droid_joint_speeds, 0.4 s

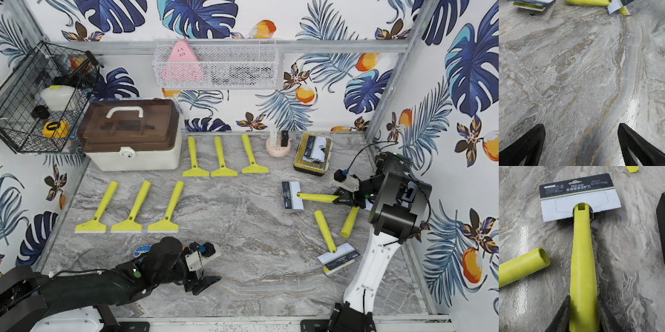R joints -26 133 102 -75 -43 -111, 401 -367 39, 11 70 -70, 98 -19 -3, 27. L joints -50 71 16 18 15 11, 169 38 50, 30 -75 -59, -93 -38 1, 77. Camera -128 -61 883, 62 -1 -78, -1 -100 0

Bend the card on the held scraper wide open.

[0.16, -0.49, -0.40, -0.11, 0.06, -0.07, 1.00, 0.00, 0.00, 0.00, 0.00, 0.00, 0.00, 0.15]
